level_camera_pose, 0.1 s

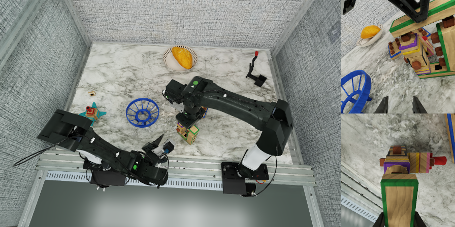R 78 712 322, 1 100 0, 74 0 68, 31. L -26 763 271, 46 26 85, 70 48 -53, 27. Camera 865, 0 89 46, 100 0 0
R519678330501600500574500568031 L494691318546526585570548447027

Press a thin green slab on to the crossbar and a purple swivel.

R519679330499600501573500569000
